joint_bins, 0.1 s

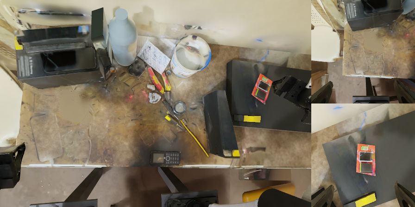R joints -36 119 117 -60 -5 -8, 419 -517 186, 44 -20 -87, -44 -90 -1, 91. L joints 12 76 98 -85 6 12, 270 271 302, 47 0 -88, -2 -100 -1, 92. Camera 303 4 701, 14 -14 -98, -3 -99 14

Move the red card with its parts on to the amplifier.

128 128 128 128 128 128 255 128 128 128 128 128 128 255
